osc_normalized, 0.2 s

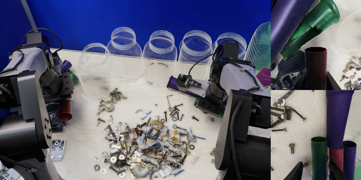R 373 -175 45, 20 2 -98, 92 -34 18, 49. L 329 259 54, 17 -12 -98, 30 -94 17, 31. Camera -86 -17 811, 53 8 -85, 14 -99 0

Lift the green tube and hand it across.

[0.016, -0.011, -0.077, -0.005, 0.004, 0.002, -0.05, 0.002, -0.006, -0.052, 0.001, 0.001, -0.002, 1.00]
